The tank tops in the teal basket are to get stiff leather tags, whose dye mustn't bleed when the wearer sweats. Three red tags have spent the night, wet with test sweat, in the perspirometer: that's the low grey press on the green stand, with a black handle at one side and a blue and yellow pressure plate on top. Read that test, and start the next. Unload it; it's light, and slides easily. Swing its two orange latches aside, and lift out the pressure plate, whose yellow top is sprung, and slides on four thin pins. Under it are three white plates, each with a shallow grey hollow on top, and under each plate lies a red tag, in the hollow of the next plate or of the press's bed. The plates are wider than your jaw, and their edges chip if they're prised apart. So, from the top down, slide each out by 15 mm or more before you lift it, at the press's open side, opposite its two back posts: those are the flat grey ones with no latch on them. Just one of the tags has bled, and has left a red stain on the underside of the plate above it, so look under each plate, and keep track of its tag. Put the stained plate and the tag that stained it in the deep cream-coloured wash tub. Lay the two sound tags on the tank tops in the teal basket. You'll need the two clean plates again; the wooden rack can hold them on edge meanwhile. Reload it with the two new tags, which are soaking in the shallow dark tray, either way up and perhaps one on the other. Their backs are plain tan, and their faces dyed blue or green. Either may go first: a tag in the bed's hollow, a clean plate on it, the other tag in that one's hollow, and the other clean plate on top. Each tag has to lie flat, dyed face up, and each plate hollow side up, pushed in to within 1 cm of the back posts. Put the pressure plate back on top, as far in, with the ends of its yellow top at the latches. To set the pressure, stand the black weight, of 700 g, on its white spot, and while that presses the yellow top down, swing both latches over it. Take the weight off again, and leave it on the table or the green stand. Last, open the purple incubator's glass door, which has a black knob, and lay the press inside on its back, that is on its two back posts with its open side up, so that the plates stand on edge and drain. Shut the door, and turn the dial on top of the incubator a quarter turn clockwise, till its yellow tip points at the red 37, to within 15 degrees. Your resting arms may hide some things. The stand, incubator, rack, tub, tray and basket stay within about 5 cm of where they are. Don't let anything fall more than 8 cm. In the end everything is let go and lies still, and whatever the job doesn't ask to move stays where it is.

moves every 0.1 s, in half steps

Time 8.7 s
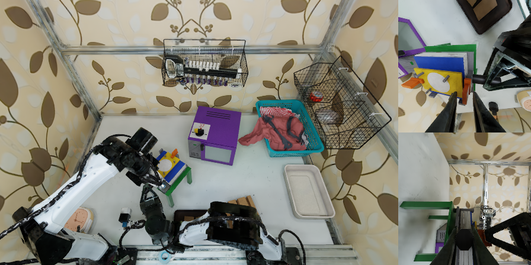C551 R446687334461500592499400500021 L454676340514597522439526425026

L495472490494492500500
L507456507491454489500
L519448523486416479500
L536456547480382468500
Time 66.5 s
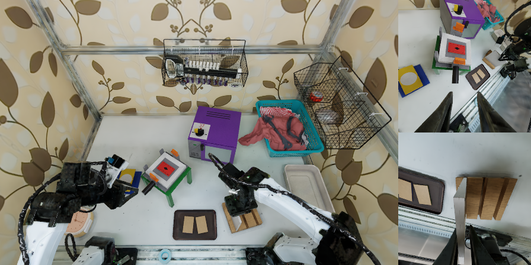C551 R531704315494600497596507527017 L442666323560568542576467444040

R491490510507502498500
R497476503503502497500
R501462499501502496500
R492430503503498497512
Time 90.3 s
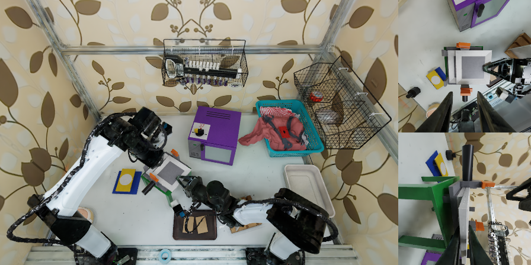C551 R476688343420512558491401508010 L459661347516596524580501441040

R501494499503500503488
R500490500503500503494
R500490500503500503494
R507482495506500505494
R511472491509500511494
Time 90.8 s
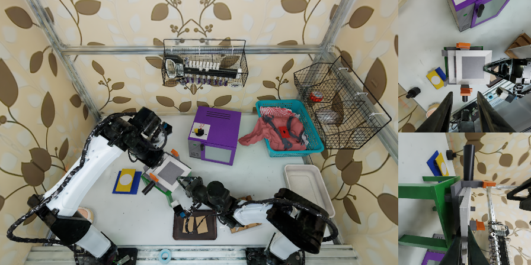C551 R476688343420512558491401507007 L459661347516596524580501441040

R538478473506500505494
R562486456501500501494
R581488441498500496494
R584490438495500493494
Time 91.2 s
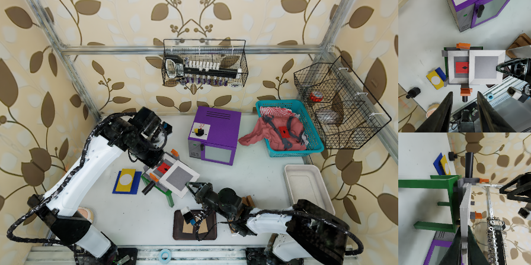C551 R487687335420512558491401507007 L460661347516596524580501441040

R583488445487504496494 L499498501502502491500
R581494453479508497494 L496494502505504483500
R582504472462518500494 L476490494510506466500
R584516485446528505494 L454480485516508453500
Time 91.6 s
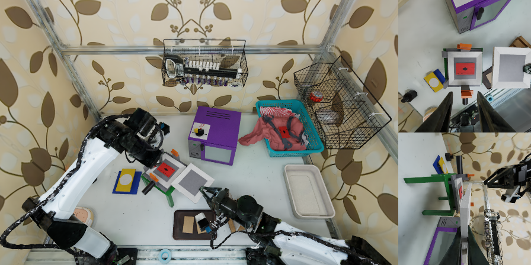C551 R500680328421511561496401514007 L457663348523594525581496441040

R586528495432534509494 L437472474519510444500
R588526502425540510494 L438466470523512440500
R591512504421546515494 L442474471521514441500
R591502499419548521494 L445482471520516442500
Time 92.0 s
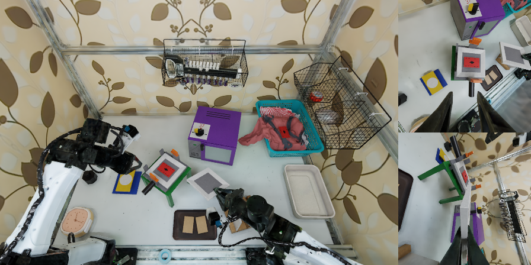C551 R513682328432527568509411545007 L441660344545582535581479445040

R587506493415550519494 L455486475518514451500
R584510488412550517494 L464488478517512458500
R577508481411548514494 L481490480513510468500
R571506478411548514494 L491494481507508477500
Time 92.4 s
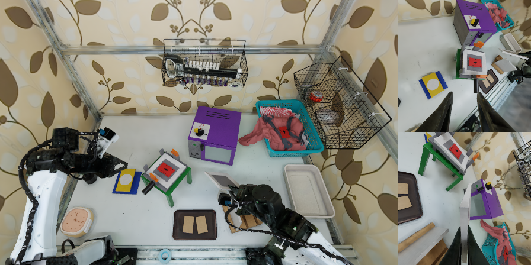C551 R526680330449551569532436570007 L430659343556571542579469446040

R562508470411546511494 L502496483504508484500
R558506463411544511494 L506498484501506490500
R553502457411544511494 L511500485500506492500
R552498452413544512494 L509502487500504492500
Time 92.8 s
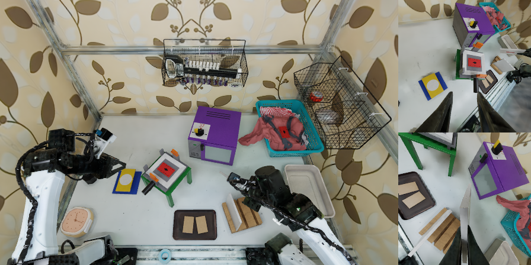C551 R536680330464576554555470578007 L430659343558570542578469445040

R547496446413544515494 L509500487500504492500
R543496441414544517494 L509500487500504492500
R536498440416542521494 L509500487500504492500
R529500442417542522494 L509500487501504493500
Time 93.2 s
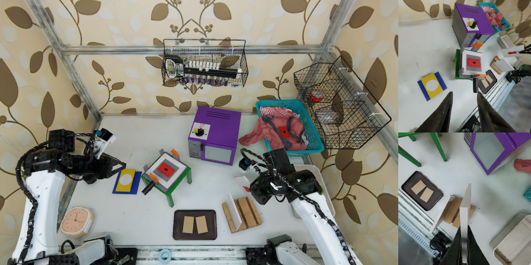C551 R545681328471591529576504565007 L430659343559569542577467445040

R523510448419540526494 L508500488500504494500
R518518454422540529494 L505498491
R514530461428538531494 L504498496
R509540470432536533494
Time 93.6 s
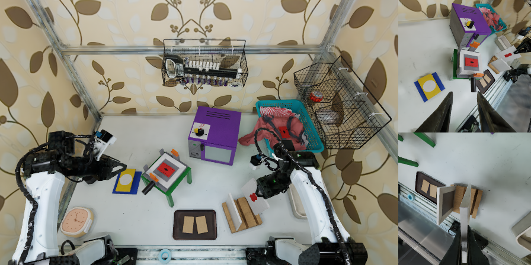C551 R551687326466594503586530541007 L431659341561568541575466444040

R499534475453524525494
R492528471470512515494
R486506471485502511494
R485494478492500509494
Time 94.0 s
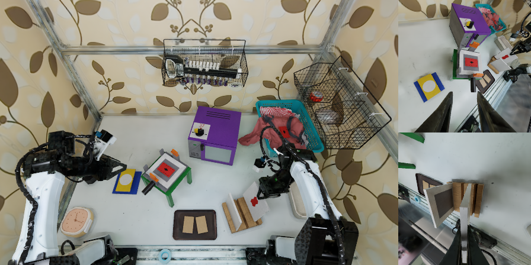C551 R553694326460591491588541525007 L431659341561567541575466444040

R485490481495500509494
R484490479492500509494
R485488478492500509494
R485488478492500509494
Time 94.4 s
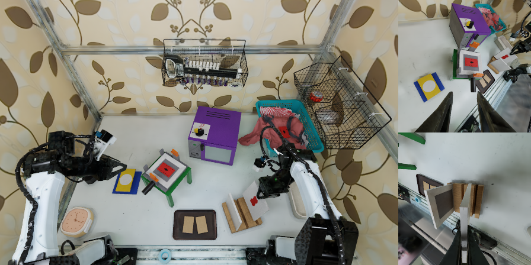C551 R553694326459591492588542525007 L431659341561567541575466444040

R486488477493500507494
R491490481493500505494
R494492486
R497496492
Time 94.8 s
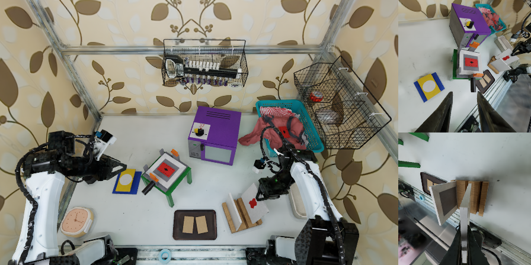C551 R551692323457589489586545523007 L431659341561567541575466444040

R498498496
hold
hold
hold
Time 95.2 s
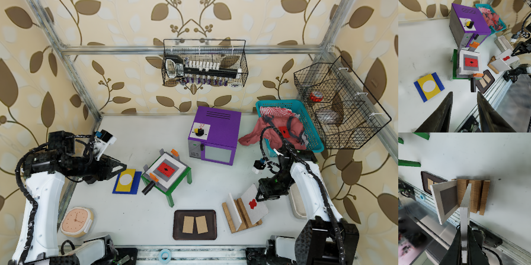C551 R551692323457589488586545523007 L431659341561567541575466444040

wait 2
R506488505513496501494
R513476507523492502494
R529452519551484501494
R544434532572480498494
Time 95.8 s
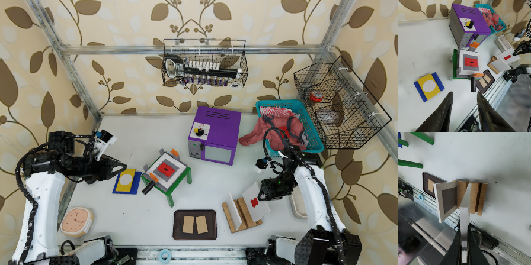C551 R553689323457590499586542530007 L431659341561567541575466444040

R559432554591472486494
R565442571601468476494
R575462584599462463494
R582476594599460455494
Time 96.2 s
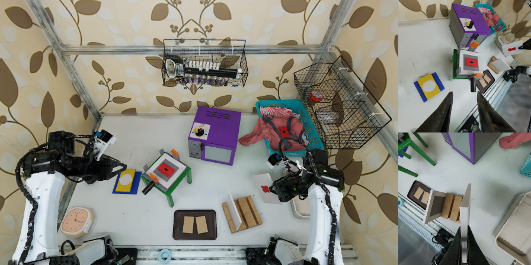C551 R563681330464586536585514552007 L431659341561567541575466444040

R589488590592458446494
R596488585592458438494
R608480575589460427494
R617474564586460418494
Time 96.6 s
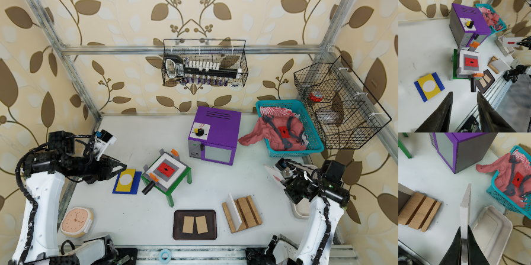C551 R577683337478575562575472560007 L431659341561568541575466444040

R635480553575466409494
R649488544566472401494
R653506534552478399494
R654516530542484398494
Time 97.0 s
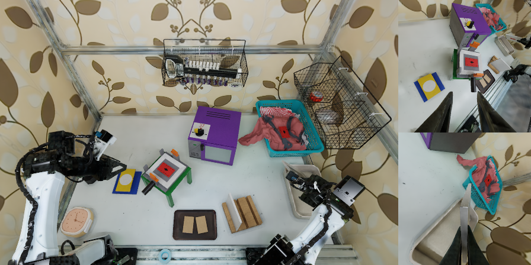C551 R597687340498561579552433553007 L431659341561568541575466444040

R634532528533490411494
R617540526528494422494
R582550526520498445494
R558552526518500462494
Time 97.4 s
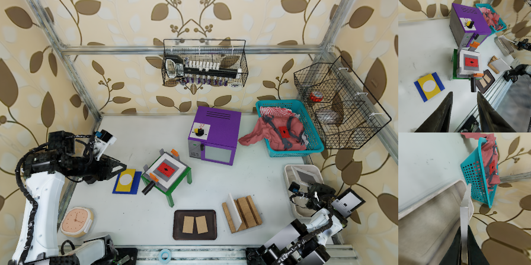C551 R609702341510555583534420549007 L431659341561568541575466444040

R541550524514500472494
R533550520512500478494
R526532516509500481494
R520522510508500485494
